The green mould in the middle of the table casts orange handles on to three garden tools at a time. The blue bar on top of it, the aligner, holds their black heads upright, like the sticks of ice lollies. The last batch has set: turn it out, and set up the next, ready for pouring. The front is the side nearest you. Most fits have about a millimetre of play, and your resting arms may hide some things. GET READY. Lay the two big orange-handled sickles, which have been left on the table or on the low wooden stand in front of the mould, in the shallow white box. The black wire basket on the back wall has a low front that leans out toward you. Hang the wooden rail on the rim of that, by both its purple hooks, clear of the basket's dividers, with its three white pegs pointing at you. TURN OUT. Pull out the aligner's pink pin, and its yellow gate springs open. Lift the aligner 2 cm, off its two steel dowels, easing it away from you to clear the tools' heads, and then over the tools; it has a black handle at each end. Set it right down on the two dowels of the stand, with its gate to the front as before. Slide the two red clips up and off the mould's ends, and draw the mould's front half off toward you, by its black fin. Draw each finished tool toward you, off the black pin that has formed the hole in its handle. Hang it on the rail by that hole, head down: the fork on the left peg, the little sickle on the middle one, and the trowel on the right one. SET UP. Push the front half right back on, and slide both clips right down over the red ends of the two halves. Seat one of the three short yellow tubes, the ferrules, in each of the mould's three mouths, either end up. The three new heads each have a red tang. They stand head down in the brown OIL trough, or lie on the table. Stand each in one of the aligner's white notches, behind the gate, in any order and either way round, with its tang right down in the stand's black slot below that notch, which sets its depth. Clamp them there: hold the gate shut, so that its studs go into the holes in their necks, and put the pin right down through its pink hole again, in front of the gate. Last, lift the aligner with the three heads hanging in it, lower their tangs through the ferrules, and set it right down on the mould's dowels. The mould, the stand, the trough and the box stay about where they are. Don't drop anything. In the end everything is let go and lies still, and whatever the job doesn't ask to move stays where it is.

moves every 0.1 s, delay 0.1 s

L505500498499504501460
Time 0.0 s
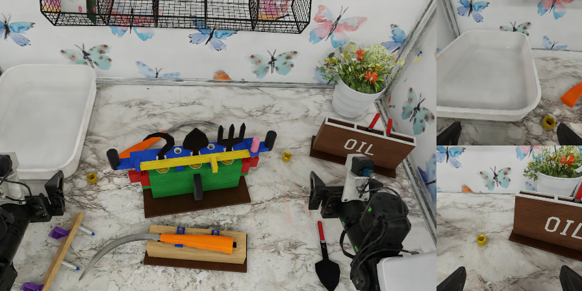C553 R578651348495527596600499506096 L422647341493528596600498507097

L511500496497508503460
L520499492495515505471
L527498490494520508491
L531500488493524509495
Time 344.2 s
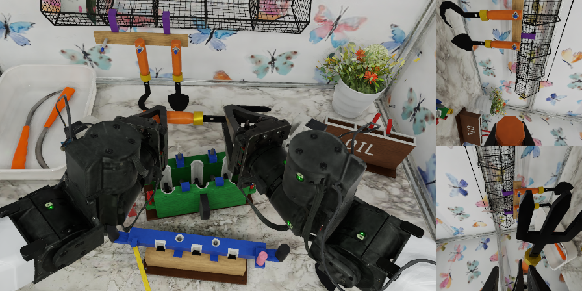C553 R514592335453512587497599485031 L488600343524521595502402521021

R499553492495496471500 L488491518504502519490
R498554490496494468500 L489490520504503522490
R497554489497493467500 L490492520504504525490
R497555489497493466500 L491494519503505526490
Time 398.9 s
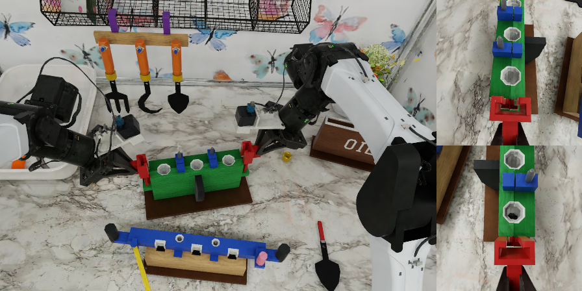C553 R535643355453588489479501598011 L472643342568571516523500403012

hold
R501498502 L500503500
R502498502501501500490 L500505500498500500490
R501498502 L500507500
R501498502 L500508501498500500490
R501498502 L500510501497500500490
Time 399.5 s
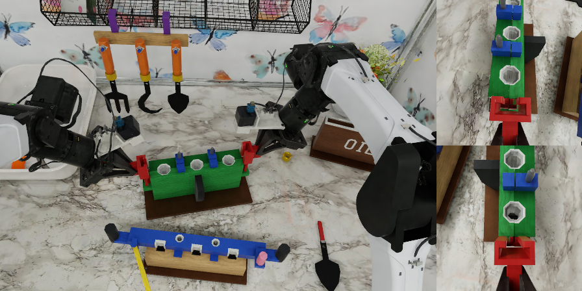C553 R535643355453588489480502598011 L472643342568571516523500403012

R501498502 L500513501496500500490
R501498502 L500513501496500500490
R501498502 L500512501496500500490
R501498502 L500512501496500500490
R501498502 L500512501497500500490
R501498502 L500512502497500500490
R501498501 L500512501497500500490
L500512502497500500490
L500512502497500500490
L500512502497500500490
L501512502497500500490
L500512502497500500490
L500510501497500500490
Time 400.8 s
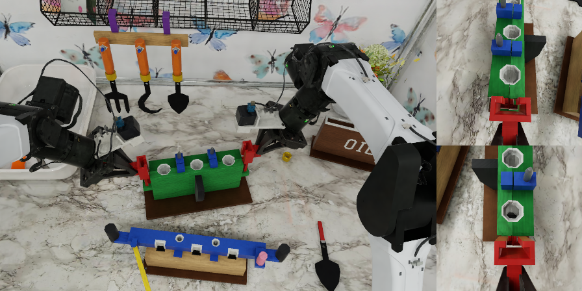C553 R535643355453588489480501598011 L472644342568571515523499403012

L500508500497500500490
L500508500
L500508500
L500508500
L500507500
L500507500
L500507500
L500506499
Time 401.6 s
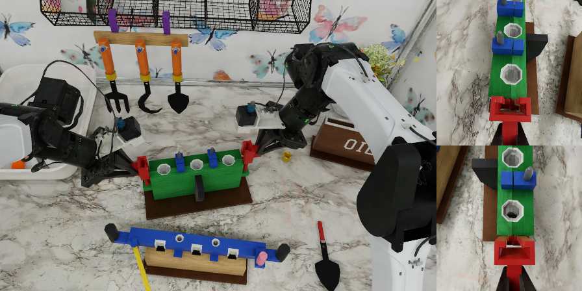C553 R535643355453588489480501598011 L472645342568571515523499403012

L500505499
L500504499
L500504499
L500504499
L500504499
L500504499
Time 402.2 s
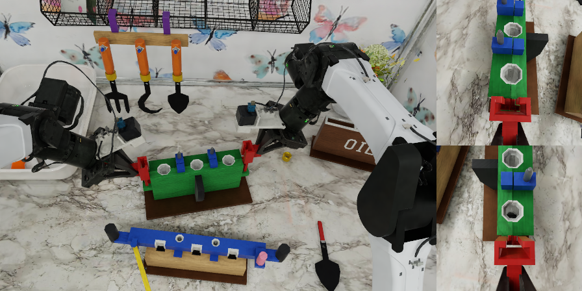C553 R535643355453588490480501598011 L472645342568571515523498403012

L500504499
L500503499
hold
hold
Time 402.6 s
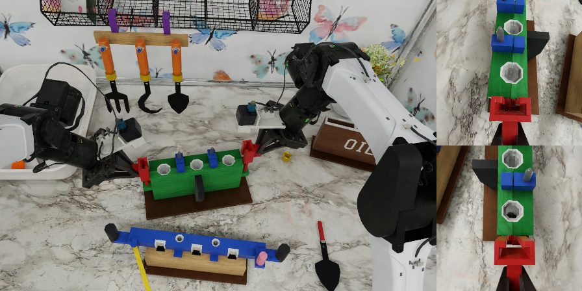C553 R535643355453588490480501598011 L472646343568572514523497403012

hold
R500504500
R500506500498500500490
R500507500
R500508501
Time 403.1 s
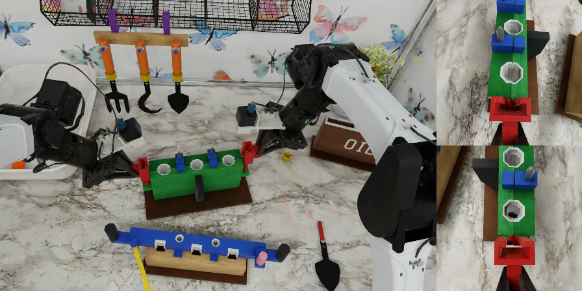C553 R535643355453588489480501598011 L472646343568572514523497403012

R499511501497500500490
R499512501497500500490
R499511501497500500490
R499511501497500500490
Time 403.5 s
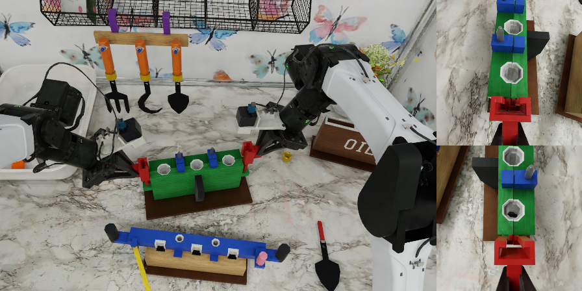C553 R535644355453588489480501598011 L472646343568572514523497403012

R499510501497500500490
R499510501
R499511501497500500490
R499511501497500500490
R499510501
R499510501497500500490
R499511501497500500490
R499511501497500500490
R499511501497500500490
R499510501497500500490
R499510501497500500490
R499510501
R499510501
R499510501
R499509501
R499506500
R500503500
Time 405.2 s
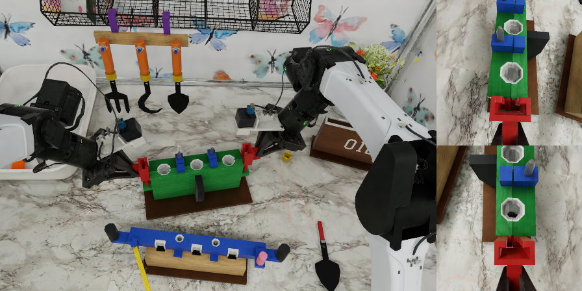C553 R535646356453587488480503598011 L472646343568572514523497403012

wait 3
R500502500502500500490 L499503500501500503490
R500506500504500500490 L499505500502500505490
R500510500504500500490 L499509500502500505490
R500507500504500501490 L499513500502500505490
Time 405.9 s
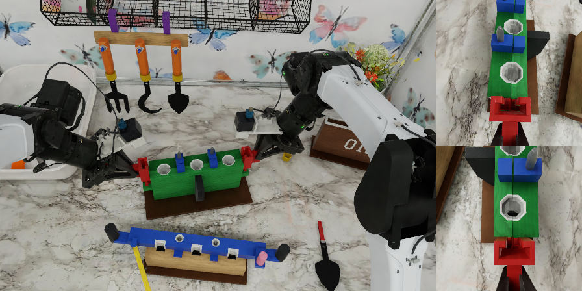C553 R535650356453587487480504598011 L472646342568572514523497403012

R500499500504500501490 L498516500502500504490
R500497500504500500490 L498518500502500503490
R500497500504500500490 L498519500501500503490
R500499500504500500490 L499519501501500503490
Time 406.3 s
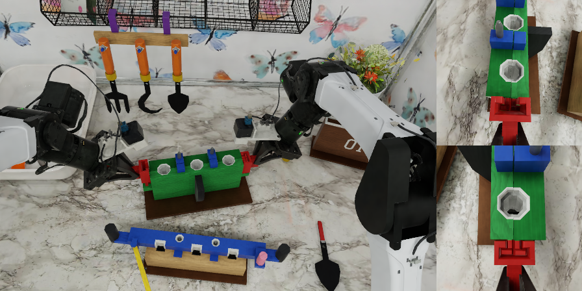C553 R535653355453587487480503598011 L472648342567573514523499403012

R500501500504500500490 L498520501
R501503500 L498521500
R500503501 L498518500
R500503501 L498515500
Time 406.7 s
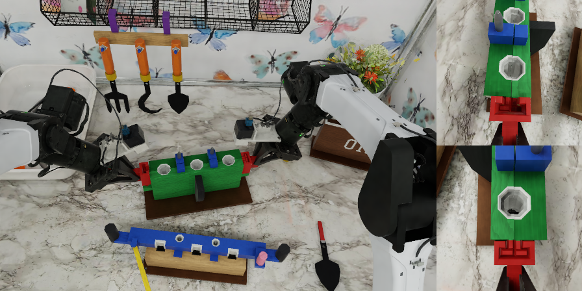C553 R535654355452587489481502598011 L472651342567573514523498403012

R500503501 L498513500
R501503501 L498513500
R501503501 L498511500
R501503501 L498507500
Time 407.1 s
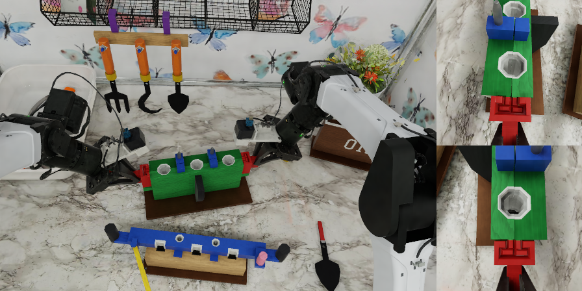C553 R535654355452587489481501598011 L472653342566574514523499403012

R501502501 L498505500
R501502501 L498505499
R501503501 L498505499
R501503501 L498504499
R501503501 L498504499
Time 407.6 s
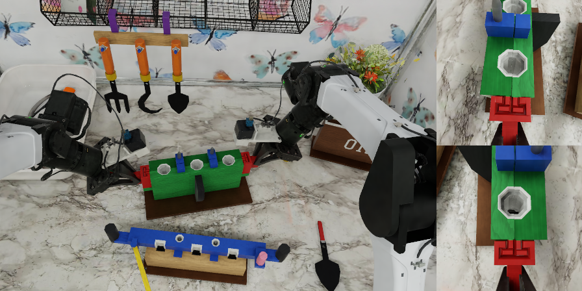C553 R535654355452587489481501598011 L472653342566574514523499403012

R501502501 L498504499
R501502501 L498504499
R501503501 L498504499
R501503501 L498504499
R501502501 L498503500
R501502501 L498503499
R501502501501499499517 L498503499500500502517
R501502501501499499517 L498503499500500502517
R501502501501499499515 L498503500500500501514
R500502500 L501498502
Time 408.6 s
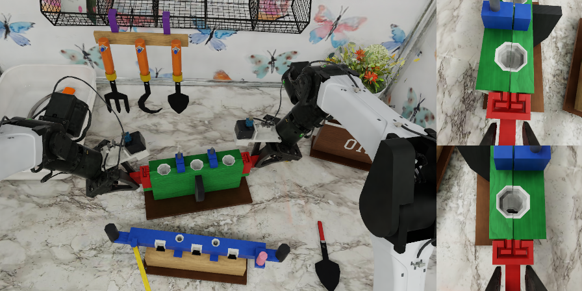C553 R535654356452587490481501598026 L471655342564575514523498403027

R500502499 L502496503
L502496504
R500502499 L502496504
R500502499 L502496504
R504492499 L497487502503501499500
R507483500 L492479501503501499500
R511474500 L488471500503501499500
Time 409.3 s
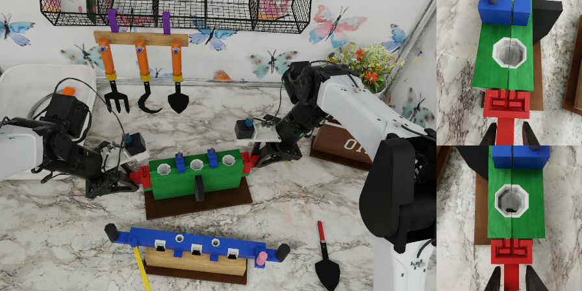C553 R536653356452587491481500598027 L471656341564576512523497403027

R514469500 L484461502504500498500
R515483498498504499516 L486464505506495498517
R515498496496508500516 L490471505507491497517
R517509497496514501509 L492481505506484497509
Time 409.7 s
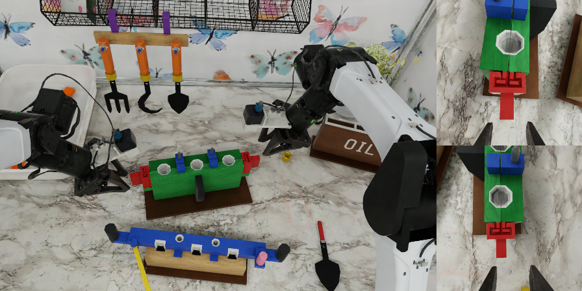C553 R539646359451587494483497598038 L466651340563577513525496403039

R518507504499519502500 L490491507505478497500
R519499512504523503500 L488493512505473497500
R517492518508525503500 L487490518507471497500
R516492520509525504500 L487487522509470497500
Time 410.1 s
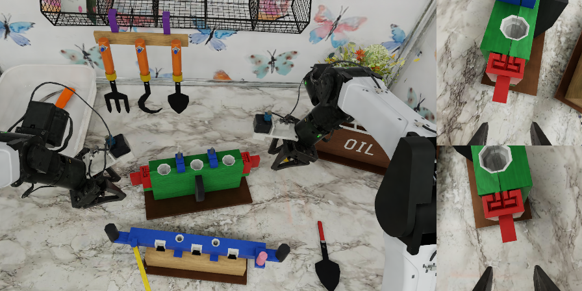C553 R546654357451587495501506600043 L464654337559578522542494409044

R516494521508525504500 L487486523510469497500
R517497521508525504500 L488487523510469497500
R517497521507526504500 L488487522510469497500
R518496521508526504500 L489486522510469497500
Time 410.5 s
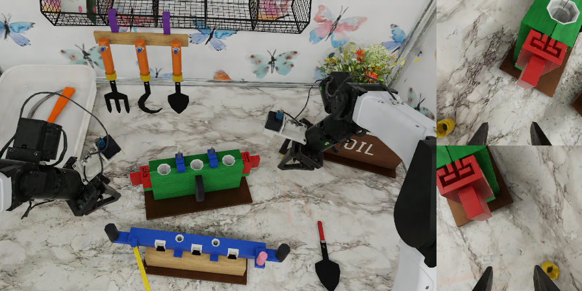C553 R552658360451587509525504597043 L459657338549578538565496424044

R518494523508526503500 L488485522511469497500
R520494524509526503500 L487484523511468497500
R520495524509526502500 L487484522511468497500
R521495523508526502500 L487484522511468497500
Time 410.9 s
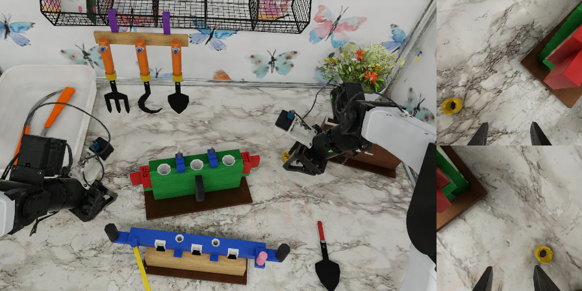C553 R558663363453585522548504588043 L456660339535579550583498445044

R522494524508526502500 L486484521512468497500
R516489522509519502500 L485484520512468496500
R510485518509512501500 L485484520512467496500
R504481514508506500500 L485484520512467496500
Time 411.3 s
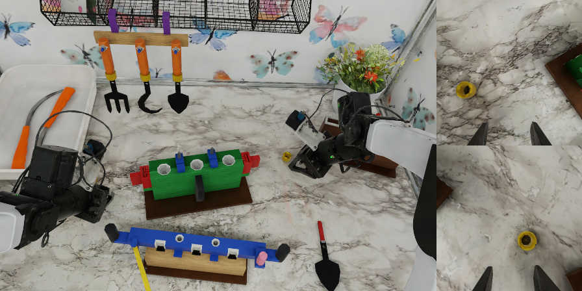C553 R563667365458585531566505575043 L452663340518579559595501469044

R502480511508503500500 L485485519512467496500
R501481509507502500500 L485488517511469497500
R501482508507501500500 L485492515509471497500
R501482507506501500500 L487492513508474497500
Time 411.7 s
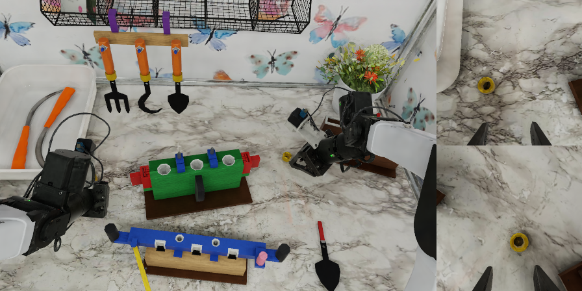C553 R564666367459584534568504573043 L449663342501576565600502496044

R501483507506501500500 L488491514509476497500
R501483506506501500500 L489489514509477497500
R501483506506501500500 L490489515509477497500
R501483506506501499500 L493486515509482498500
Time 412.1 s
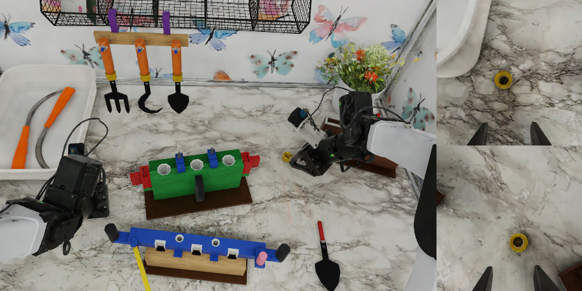C553 R564666367459584534568504573043 L445666341487576564599503516044

R501483506506501499500 L496483515509488498500
R501483506506501499500 L497483513508492498500
R501483506506501500500 L499483513508495498500
R500483506506501500500 L500484513507496498500
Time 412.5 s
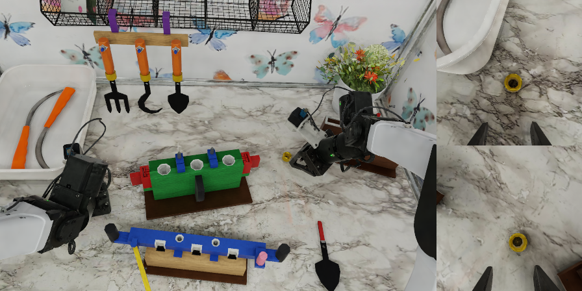C553 R564666367459584535569504573043 L444666342481575563597503525044

R500485506505500500500 L500484513507496498500
R500489505504500500500 L500484513507496498500
R500491504504500500500 L500484513507497499500
R500491504504500500500 L501484513507497499500
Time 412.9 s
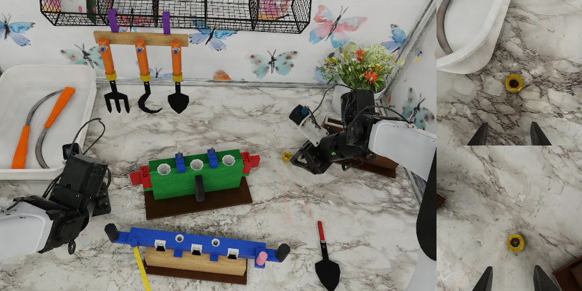C553 R564664368459584536569502573043 L444666342481575563596502526044

R500491504503500500500 L501484513507497499500
R500491504503500500500 L501484513507497499500
R500491504503500500500 L501484513507497499500
R500491503503500500500 L501484512507497498500
R500491503503500500500 L501484512507497498500
R500491503503500500500 L501484512507497498500
R499491504503500500500 L501484512507497498500
R499491503503500500500 L501484512507498498500
R500491504503500500500 L501484512507498499500
R500491503503500500500 L502485512506498499500
R500491503503500500500 L502485512506498499500
R500491504503500500500 L502485512506498498500
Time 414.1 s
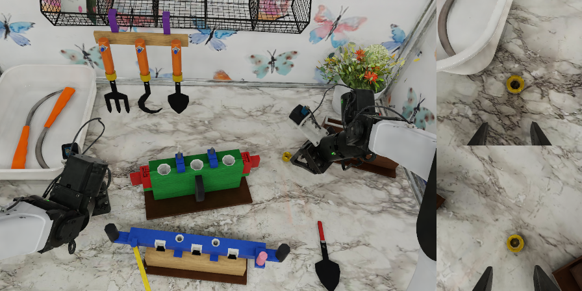C553 R564664368459584537569502573043 L443666342480574564596502527044

R500492503503500500500 L501487510506498499500
R500492503 L501488509505498499500
R500492503 L501488509505498499500
R500492503 L501488509505498499500
R500492503 L501488509505498499500
R500492503 L501488512505498499500
R500493503 L501488515505498499500
R499495503 L501488516505498499500
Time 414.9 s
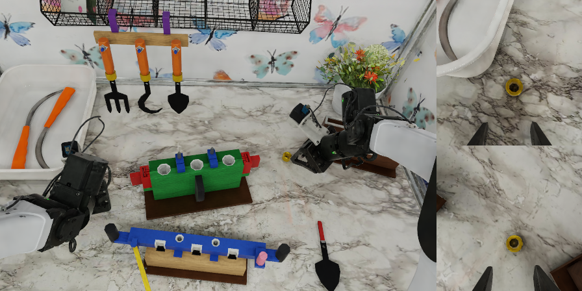C553 R564663368459583538569501573043 L443665343480574565596502528044

R499499502 L501490513505499499500
L501491510504499499500
L500491509504499499500
L500491509504499499500
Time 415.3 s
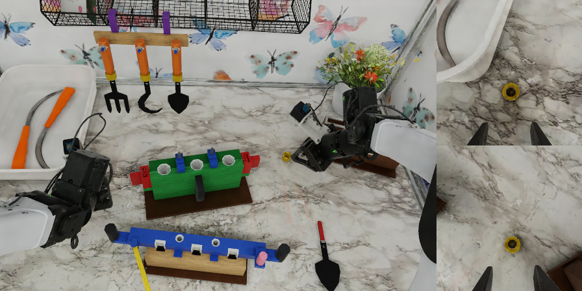C553 R564662369459583539569500573043 L444665345480573565596502528044

L500491509504499499500
L500491509504499499500
L500491509504499499500
L500491508504499499500
L500493507504499499500
L499495505
L499496503
